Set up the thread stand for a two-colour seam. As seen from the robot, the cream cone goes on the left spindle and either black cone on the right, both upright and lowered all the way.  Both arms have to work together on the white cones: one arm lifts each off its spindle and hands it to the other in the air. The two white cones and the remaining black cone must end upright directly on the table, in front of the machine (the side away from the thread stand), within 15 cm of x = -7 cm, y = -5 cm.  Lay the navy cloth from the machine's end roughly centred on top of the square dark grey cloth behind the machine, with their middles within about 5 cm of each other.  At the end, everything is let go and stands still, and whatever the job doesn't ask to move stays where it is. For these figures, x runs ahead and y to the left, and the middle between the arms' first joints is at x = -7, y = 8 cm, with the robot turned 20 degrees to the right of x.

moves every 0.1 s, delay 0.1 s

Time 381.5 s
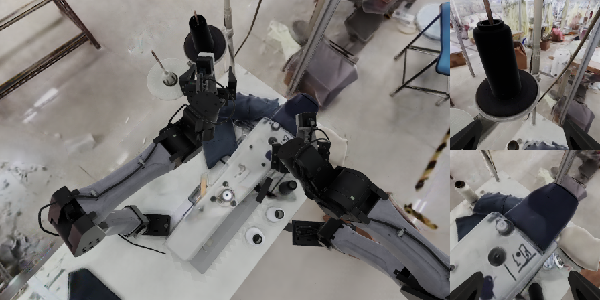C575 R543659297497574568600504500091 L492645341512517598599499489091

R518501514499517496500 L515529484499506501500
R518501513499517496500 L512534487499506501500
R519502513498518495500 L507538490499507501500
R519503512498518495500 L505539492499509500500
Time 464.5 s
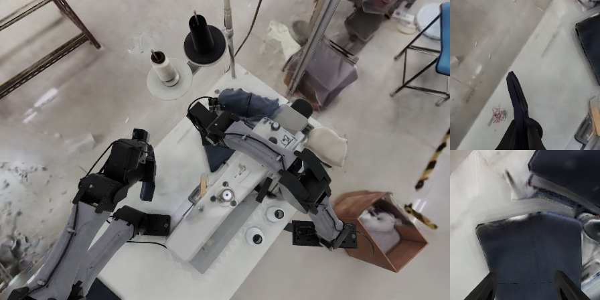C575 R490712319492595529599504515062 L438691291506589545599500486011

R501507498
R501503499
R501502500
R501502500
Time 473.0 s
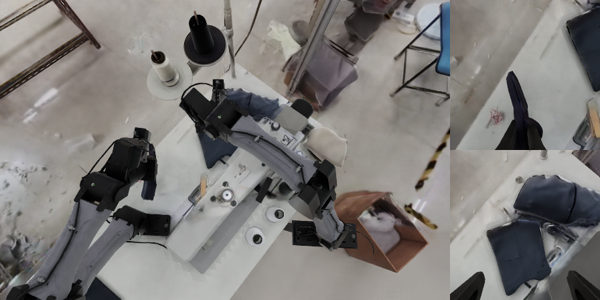C575 R495680323499588547600502500089 L439692292507589545599499486011

R525458502512506497500 L528504519500497490500
R529456503513506497500 L536505524500497487500
R525464503511505497500 L530503521501497488500
R530468503511504497500 L533500523502496487500
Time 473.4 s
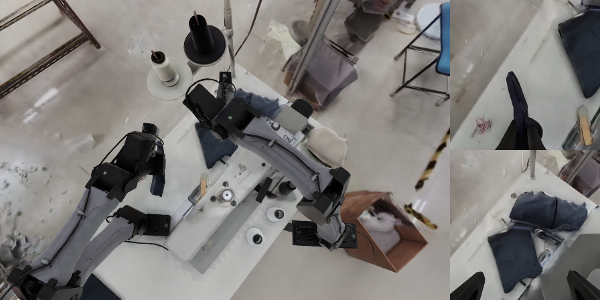C575 R499670323500584554600502497089 L445695296511590542599494487011

R536472503510503496500 L537497525503496485500
R542471504511502496500 L543500528502496485500
R532473508511501498500 L536497524503497486500
R531474507512499498500 L538493526504497485500
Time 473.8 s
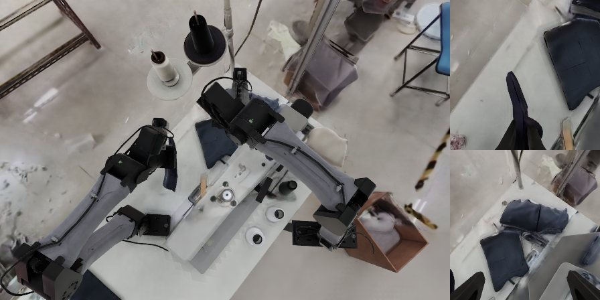C575 R509662322501581558600501496089 L454699301518590540598485490011

R532477505511497498500 L541491529504497484500
R538479502511496498500 L547493531503497484500
R529479505510497499500 L540491526503497486500
R526480504510495500500 L542489526504497485500
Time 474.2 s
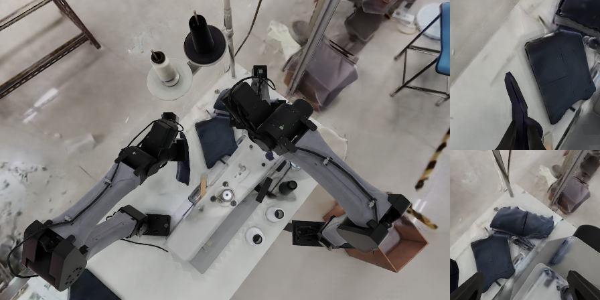C575 R521656321501577563600500499089 L463701307525588540597475492011

R523485503509494500500 L545489528504497484500
R528490499507493499500 L551492530503498484500
R518490501506494501500 L540491524503498486500
R510490502505494502500 L541489524503498486500
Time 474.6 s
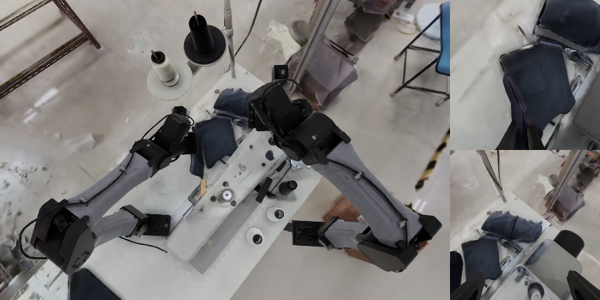C575 R531651319499574568600498503089 L474703312533585541594466494011

R504495503504494502500 L544489524503498485500
R505499503503495501500 L551491526502499485500
R503499503503496501500 L542492521502499487500
R500497504504498502500 L537490519502499488500
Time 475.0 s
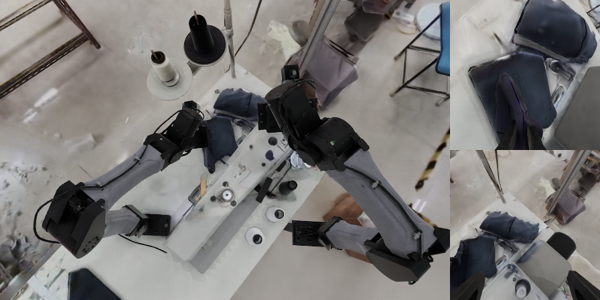C575 R535650319496573569600498508089 L484703317540582541591458496011

R497497504504499502500 L534489517503499489500
R496499505503499502500 L534490516502499489500
R496499505503500502500 L532491514502500490500
R496499505503500502500 L528491512502500491500
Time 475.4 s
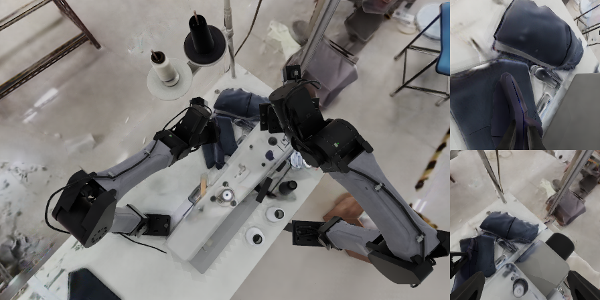C575 R535649319494572569600498510089 L492703321545579542587451497011

R497499504502500502500 L524491511502500492500
R498498503 L522491510502500493500
R499498501 L521491510501500493500
L521492509501501493500
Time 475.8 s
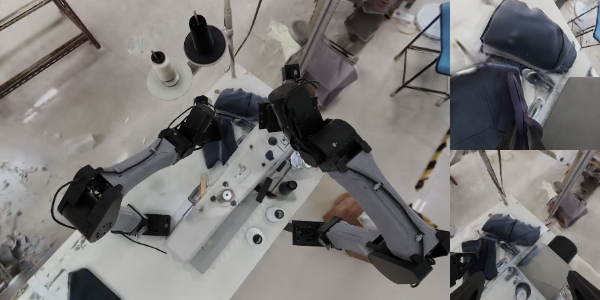C575 R535649320493571570600500510089 L495703323547577543586449497011

L522492509501501494500
L520493508502501494500
L518492507502501495500
L515492506502501495500
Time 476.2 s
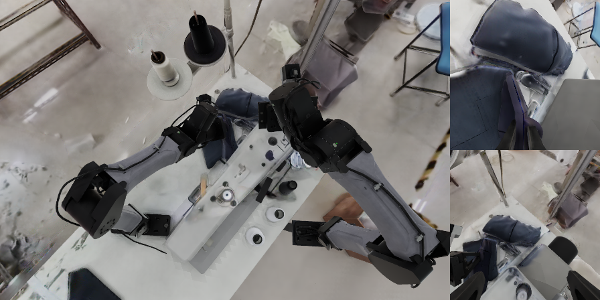C575 R535649320493570571600500510089 L498703324549576543585447497011

L513493506501501495500
L513493506501501496500
L513493506501501496500
L510494504502500496500
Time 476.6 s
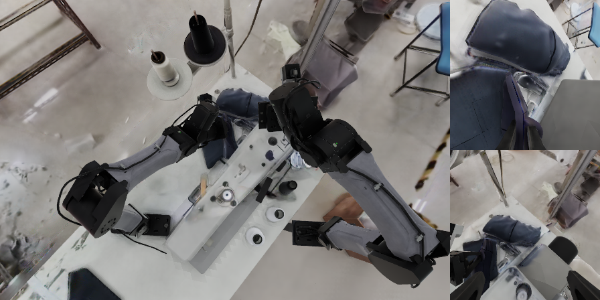C575 R535649320493570571600500510089 L499703324550575542584446497011

L507495502
L503498501
hold
hold
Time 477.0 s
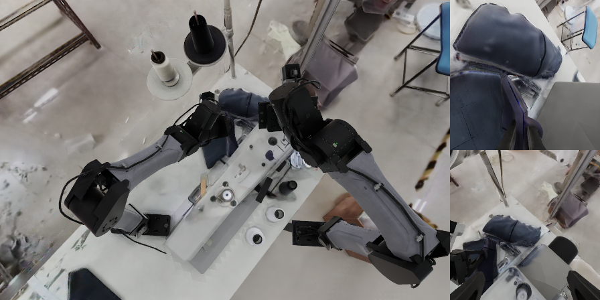C575 R535649320493570571600500510089 L501701325553573544582443496011

L499502499
L499502499
L499502499
L499502499
L499502499
L499502499
L499502499
L499502499
L499502499
L499502499
L498502499
L498502499
L498502499
L498502499
L499502499
L495505500
L492507500
L487509501
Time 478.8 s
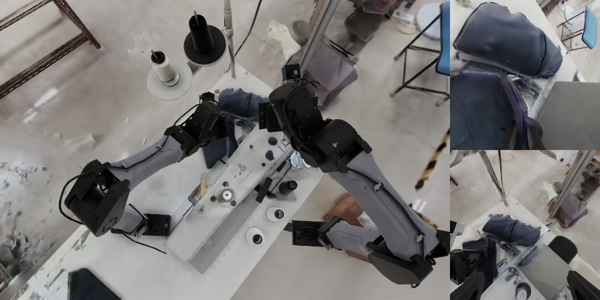C575 R535649320493571570600500510089 L501702325552573543582443497011

L484507503
L482506504
L481504505
L483503505503503499500
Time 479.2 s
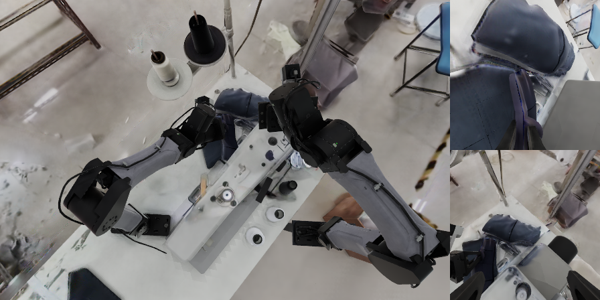C575 R535649320493571570600500510089 L496708324551575542583444500011

L485502504503503498500
L488501503503503499500
L489503501503502498500
L490504501502502497500
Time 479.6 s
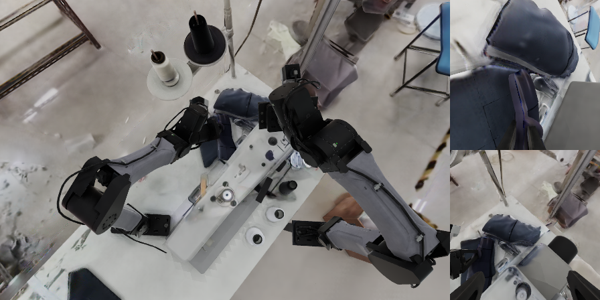C575 R535649320493571570600500510089 L493709325554572543581441498011

L489505501502502497500
L489506501501501497500
L489507500501501497500
L491507500
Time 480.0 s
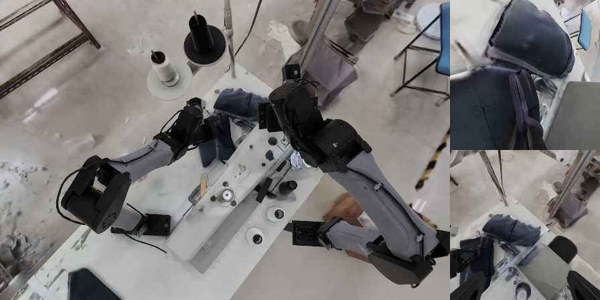C575 R535649320493571570600500510089 L492710325558569543577436497011

L491508500499501498500
L491510500499501498500
L492510499
L493509499
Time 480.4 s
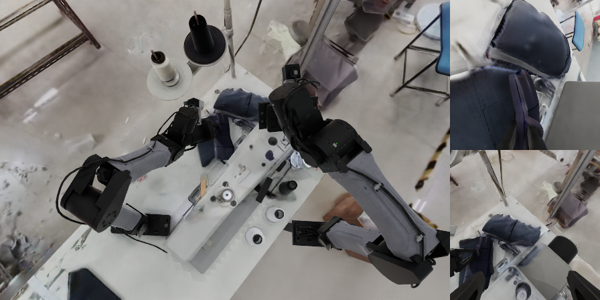C575 R535649320493571570600500510089 L491710326562566544574433496011

L493508499
L493508499
L493508499
L493508499
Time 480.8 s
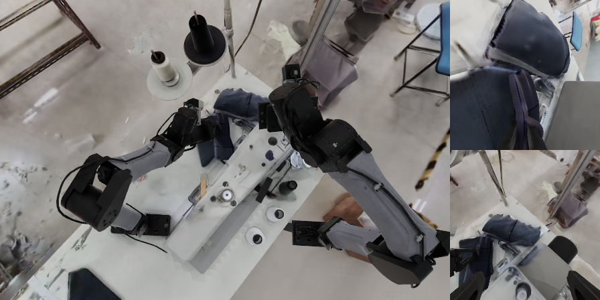C575 R535649320493571570600500510089 L491710326563565543573432495011

L494508499
L495506498
L498503498
hold
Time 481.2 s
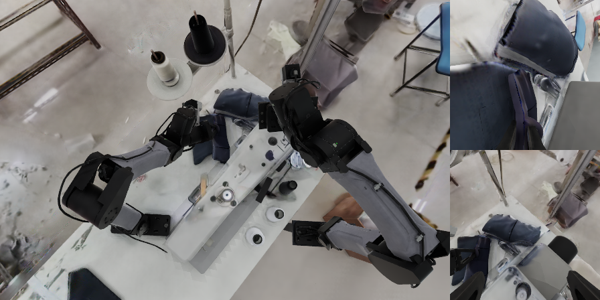C575 R535649320493571570600500510089 L489713325561566543574433497011

hold
hold
hold
L500498500
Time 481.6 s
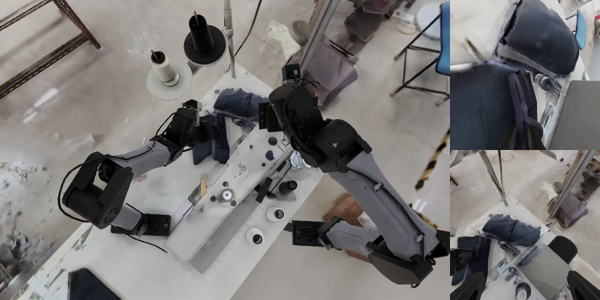C575 R535649320493571570600500510089 L489713325561567543575434497011

L500498500
L501497501
L501497501
L501497501
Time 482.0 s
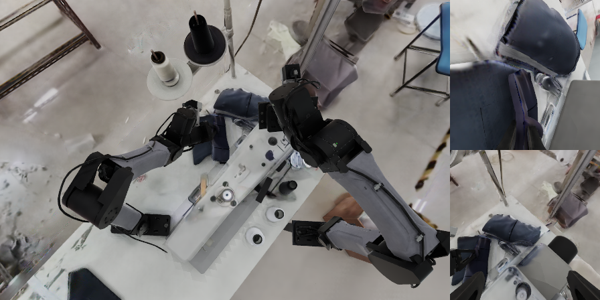C575 R535649320493571570600500510089 L489713325561567542575434497011

L501497501
L501497501
L501497501
L501497501
L501497501
L501497501
L501497501
L498499502501500500514
L496501502501500500510
L497501502501500499519
L498500502501500499512
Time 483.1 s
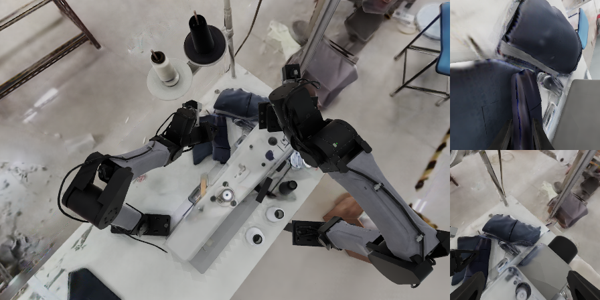C575 R535649320493571570600500510089 L488714325561568542575434497025

L499500501501500499507
hold
hold
hold
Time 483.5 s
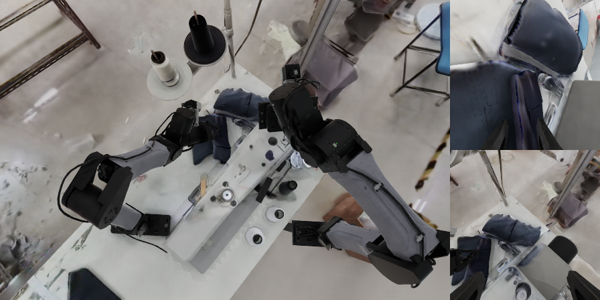C575 R535649320493571570600500510089 L488714325560568542575434497033

L498500501501500501500
L496500501501500503500
L493499501502500507500
L490499502502499510500
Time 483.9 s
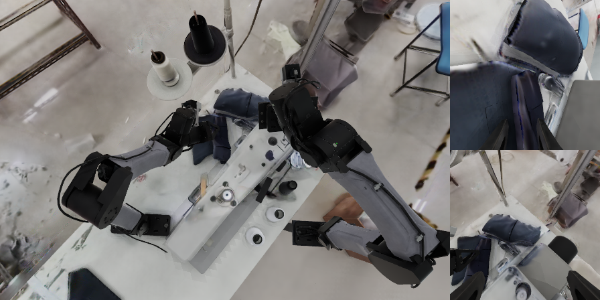C575 R535649320493571570600500510089 L488714325560568542576435496033

L488497504503499512500
L488495506504499513500
L488495506504499514500
L488496505504499514500
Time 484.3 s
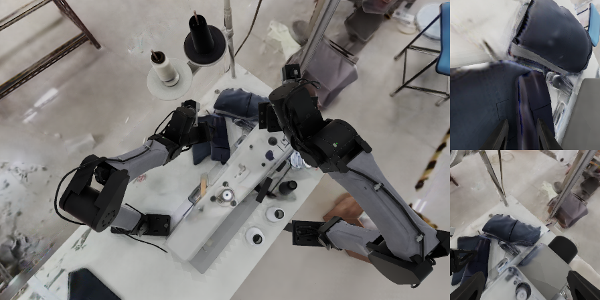C575 R535649320493571570600500510089 L485714325554573542582443495033

L487496505505499514500
L487497504505499515500
L488496503505500515500
L489495504506500515500
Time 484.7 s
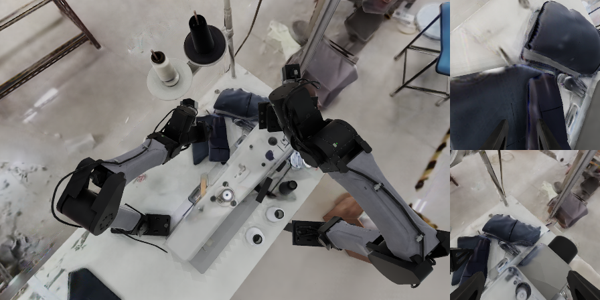C575 R535649320493571570600500510089 L481714326545578545588453494033

L489494503506500515500
L488494503506500515500
L488493503506501515500
L488493504507501515500
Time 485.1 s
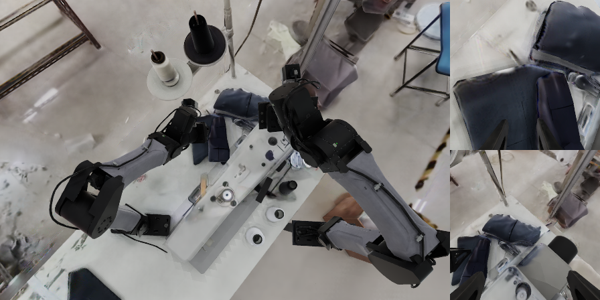C575 R535649320493571570600500510089 L478714325535581547593465491033

L488493504507501515500
L488493503508501515500
L488493503508501515500
L488493503508502515500
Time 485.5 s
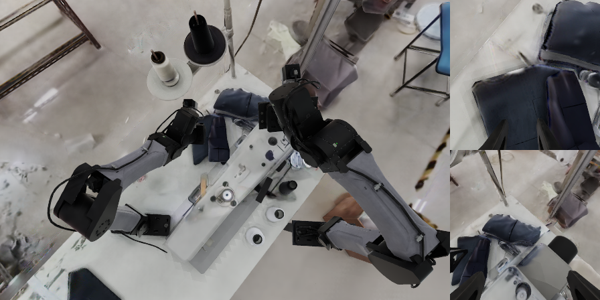C575 R535649320493571570600500510089 L474713326526582551597478486033

L490495502506501512500
L489496500506501512500
L488497499506501513500
L489497499505501511500
